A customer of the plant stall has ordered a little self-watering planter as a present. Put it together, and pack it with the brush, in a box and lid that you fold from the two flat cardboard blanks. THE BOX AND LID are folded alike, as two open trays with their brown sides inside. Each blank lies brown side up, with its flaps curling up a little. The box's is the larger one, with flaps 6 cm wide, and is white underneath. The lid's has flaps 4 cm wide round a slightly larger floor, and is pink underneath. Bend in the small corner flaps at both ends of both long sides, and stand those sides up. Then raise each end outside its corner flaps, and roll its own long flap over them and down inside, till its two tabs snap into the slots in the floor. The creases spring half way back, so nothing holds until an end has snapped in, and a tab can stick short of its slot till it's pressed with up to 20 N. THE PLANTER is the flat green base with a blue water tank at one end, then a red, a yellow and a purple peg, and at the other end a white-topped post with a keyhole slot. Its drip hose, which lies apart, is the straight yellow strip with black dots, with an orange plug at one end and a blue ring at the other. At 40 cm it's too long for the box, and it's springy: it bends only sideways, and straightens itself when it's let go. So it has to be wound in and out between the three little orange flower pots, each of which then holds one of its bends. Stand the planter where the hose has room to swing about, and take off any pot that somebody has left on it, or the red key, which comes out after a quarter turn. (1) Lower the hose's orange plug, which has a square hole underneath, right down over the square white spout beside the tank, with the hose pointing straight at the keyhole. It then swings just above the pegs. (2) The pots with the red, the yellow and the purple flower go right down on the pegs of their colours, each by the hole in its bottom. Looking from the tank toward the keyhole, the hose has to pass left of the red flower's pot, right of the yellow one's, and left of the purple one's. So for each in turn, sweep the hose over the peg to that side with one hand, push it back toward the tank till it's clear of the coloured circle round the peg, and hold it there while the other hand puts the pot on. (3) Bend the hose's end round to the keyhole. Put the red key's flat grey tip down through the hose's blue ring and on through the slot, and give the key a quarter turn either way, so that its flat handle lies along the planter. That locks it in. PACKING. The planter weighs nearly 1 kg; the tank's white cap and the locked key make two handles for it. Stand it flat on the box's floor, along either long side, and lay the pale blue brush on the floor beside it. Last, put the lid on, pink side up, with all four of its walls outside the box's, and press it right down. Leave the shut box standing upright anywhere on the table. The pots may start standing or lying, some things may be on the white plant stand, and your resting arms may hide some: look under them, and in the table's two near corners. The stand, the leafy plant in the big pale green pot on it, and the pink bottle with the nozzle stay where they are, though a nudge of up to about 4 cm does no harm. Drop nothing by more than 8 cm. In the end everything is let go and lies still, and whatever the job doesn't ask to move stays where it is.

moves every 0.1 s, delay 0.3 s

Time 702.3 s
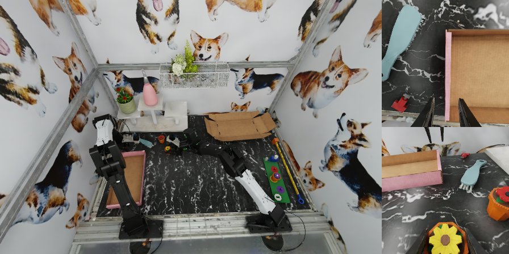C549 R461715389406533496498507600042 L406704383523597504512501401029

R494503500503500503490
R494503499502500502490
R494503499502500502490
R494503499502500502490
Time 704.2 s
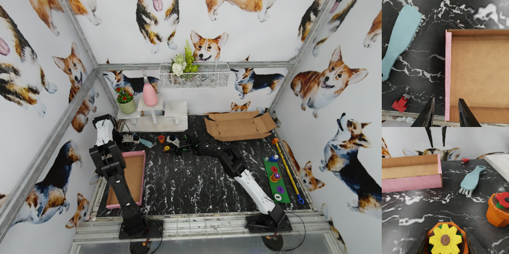C549 R460715389404528496496503600042 L406704383523597504512501401029

R496503499
R496503499
R496503499
R496503499
R497503499
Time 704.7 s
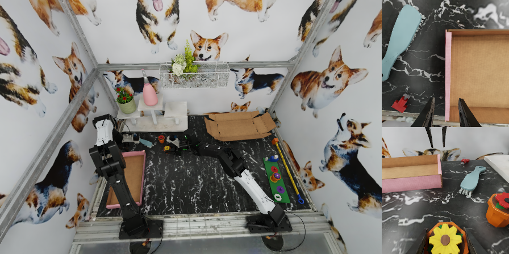C549 R460715390404527496496503600042 L406704383523597504512501401029

R498504499
R499504499
R499503499
R499498498499500499520
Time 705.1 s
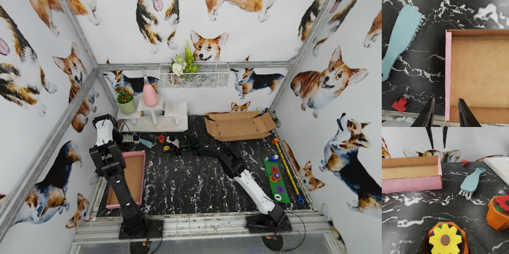C549 R459715389404526496496501600042 L406704383523597504512501401029

R500492498499500499520
R500482498499500499519
R500473499
R500462500
R499450501
R510442503504501500500
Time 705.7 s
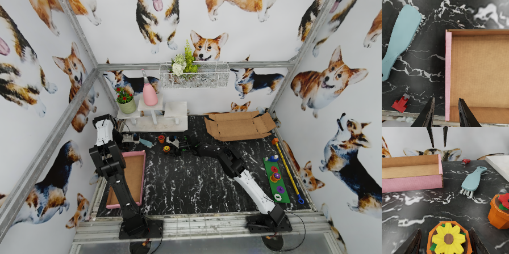C549 R459716389404528495496503600061 L406704383523597504512501401029

R522437505507502500500
R543445508510503497500
R561459511512504495500
R573473515513505492500
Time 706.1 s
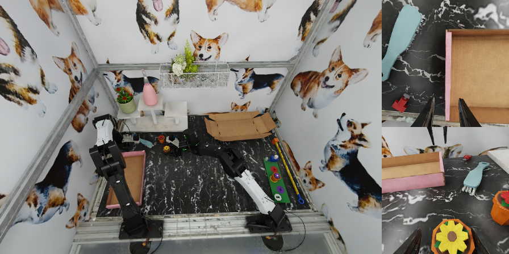C549 R460713388405531494496507600061 L406704383523597504512501401029

R577480515513505491500
R574482511513503491500
R571480507514502491500
R570480506514502490500
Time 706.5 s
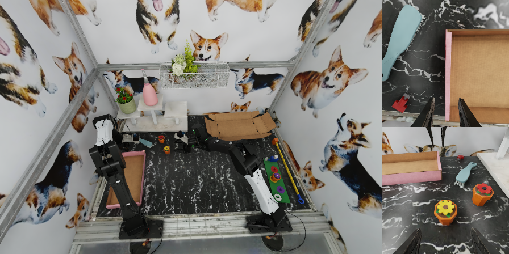C549 R478706390407538500500500600061 L406704383523597504512501401029

R571481504514502490500
R572482504513502489500
R574485504513502489500
R574487503512502489500
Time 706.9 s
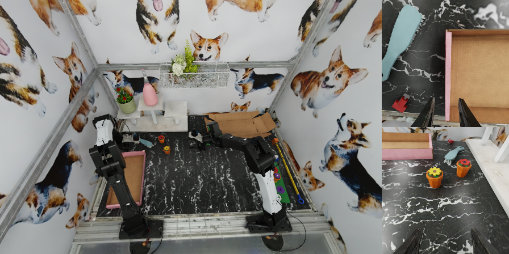C549 R501706394412546509504490599061 L406704383523597504512501401029

R573488501512501488500
R572488500511501488500
R572488499511501488500
R572489498511501488500
